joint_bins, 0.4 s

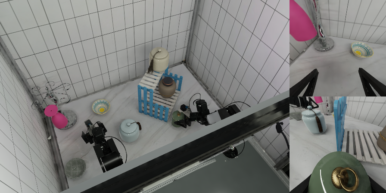R joints -5 75 10 26 -48 -30, 262 -197 72, 57 71 -42, 78 -63 -2, 77. L joints 1 92 25 47 -8 -8, 404 331 112, 93 14 -34, 19 -98 10, 93. Camera -384 341 1333, 56 -26 -79, -43 -90 0

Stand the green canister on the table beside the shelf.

138 144 130 148 136 137 197 128 128 128 128 128 128 255
